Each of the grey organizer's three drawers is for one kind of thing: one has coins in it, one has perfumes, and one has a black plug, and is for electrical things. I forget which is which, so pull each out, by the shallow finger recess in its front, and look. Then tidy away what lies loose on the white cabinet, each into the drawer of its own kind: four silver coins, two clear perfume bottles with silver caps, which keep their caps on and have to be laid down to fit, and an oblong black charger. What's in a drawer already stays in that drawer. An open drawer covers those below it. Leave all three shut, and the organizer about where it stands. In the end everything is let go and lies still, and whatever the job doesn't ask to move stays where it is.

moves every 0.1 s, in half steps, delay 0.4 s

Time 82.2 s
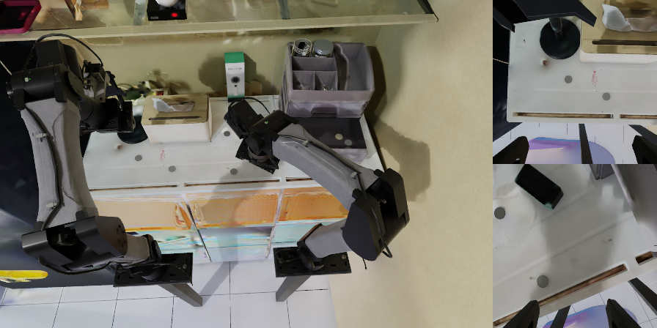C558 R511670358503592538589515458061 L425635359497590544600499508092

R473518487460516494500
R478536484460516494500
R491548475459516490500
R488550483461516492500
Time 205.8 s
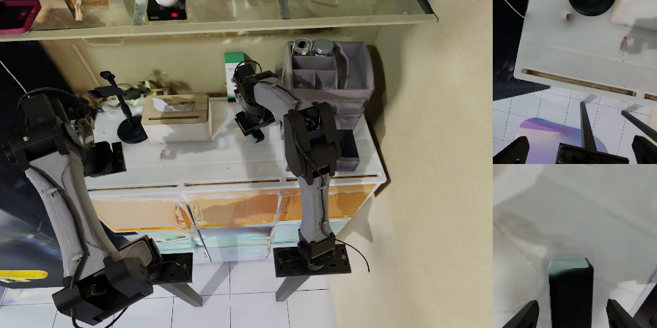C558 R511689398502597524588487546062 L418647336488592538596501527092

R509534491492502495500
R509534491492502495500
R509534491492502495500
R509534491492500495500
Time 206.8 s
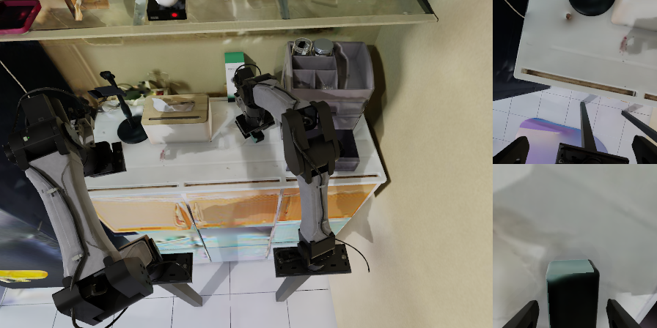C558 R511693396503598521588487546062 L418647336488592538596501527092

R506510499
R506510497
R506510497
R506510497
R506510497
R506510497
R506508499
R506504501
R504502502
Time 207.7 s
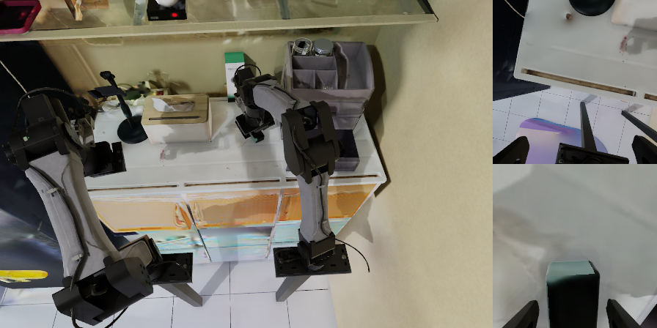C558 R511693397503598522588487546062 L418647336488592538596501527092

R504502500
R504502500
R504502500
R504504500
R504502500
R504504500
R504504500
R504502500
R504502500498500498495
R504502500498500498495
R504502500498500498490
R502502500500500498490
R502500500500500498490
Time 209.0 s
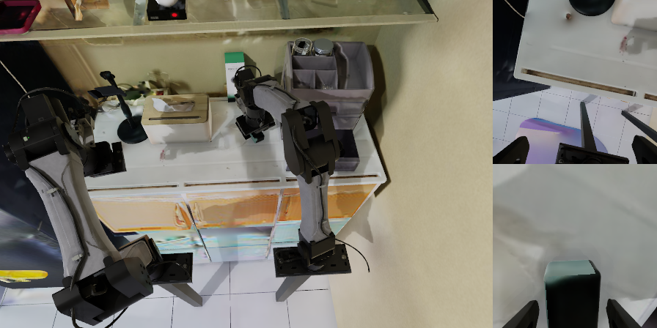C558 R512693396503598521588487546060 L418647336488592538596501527092

R502500500500500498490
R502500500500500498490
R502500500500500498490
R502500500500500498490
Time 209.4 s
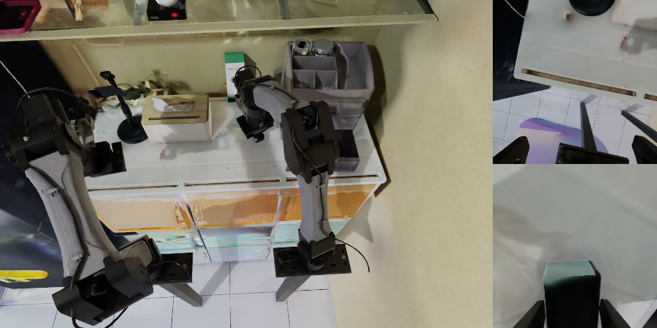C558 R512694396503598521588487546046 L418647336488592538596501527092

R502500500500500498495
R502500500500500498495
R502500500500500498495
R502500500500500498505
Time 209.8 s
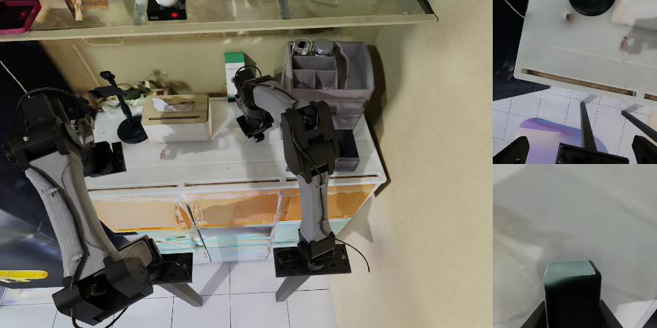C558 R512694396503598521588487546040 L418647336488592538596501527092

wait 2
R502470498
R501440494
R504404480503490494500
R503378466505480492500
R517384448507466489500
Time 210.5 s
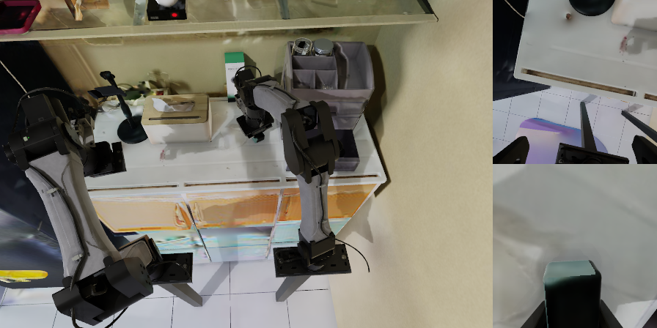C558 R512694396504598521588487546040 L418647336488592538596501527092

R523386436511456487500
R533396433515448488500
R546418426514446485500
R555436431510444485500
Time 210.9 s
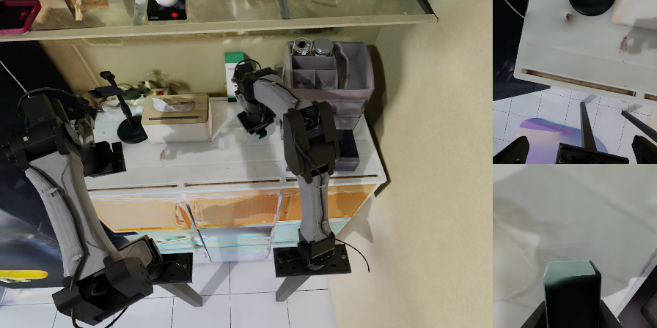C558 R514686394508598519584483551040 L418647336488592538596501527092

R562440440511446487500
R552446459511458491500
R562452468513460493500
R565458473513456495500
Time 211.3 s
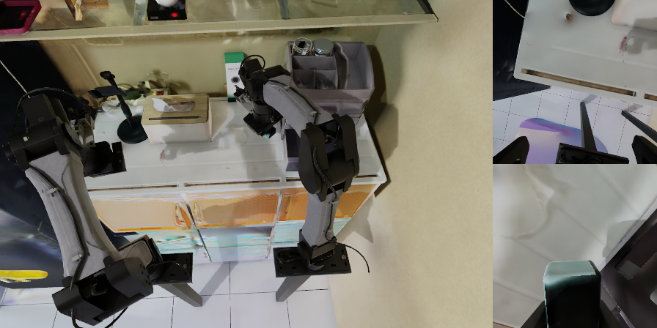C558 R520675384509596526567475570040 L418647336488592538596501527092

R559464474512460497500
R558464488516458500500
R555466498518452500500
R550474501518456502500
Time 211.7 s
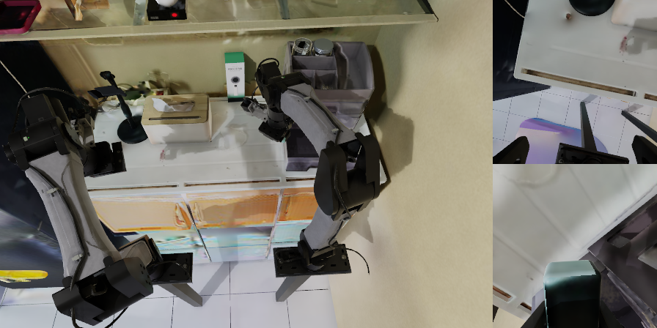C558 R532671377511595529551470581040 L418647336488592538596501527092

R546478507520450500500
R537480514522442500500
R516500524522440500500
R493516531524438500500
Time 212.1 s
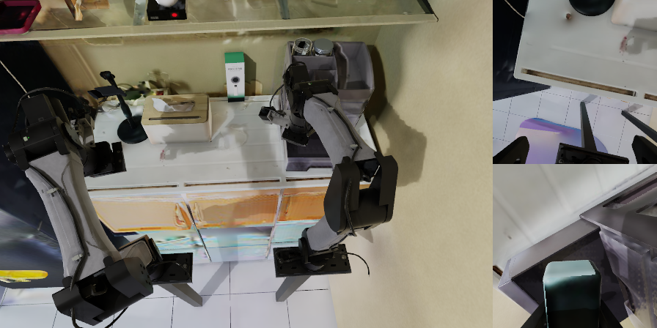C558 R546670374512594531536467587040 L418647336488592538596501527092

R472530535524450502500
R470528537523466506500
R476518542523480508500
R478512542523486510500
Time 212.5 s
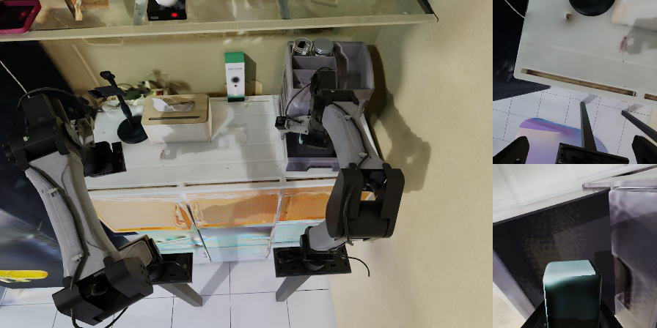C558 R554674374509594534514465593040 L418647336488592538596501527092

R478512536519490512500
R479510528515492512500
R479506526515494512500
R479502524513494511500
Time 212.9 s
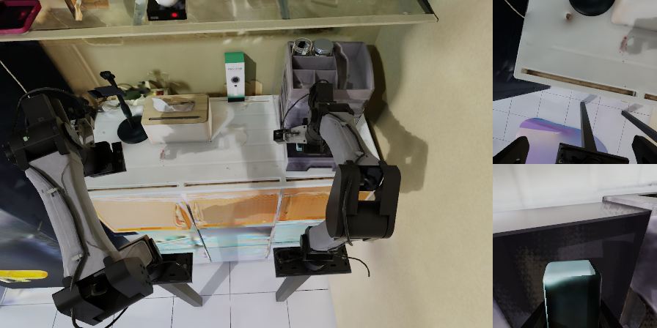C558 R553681377506592538502462592040 L418647336488592538596501527092

R480504520513494511500
R480504518511494511500
R480506518511494511500
R480504518511496513500
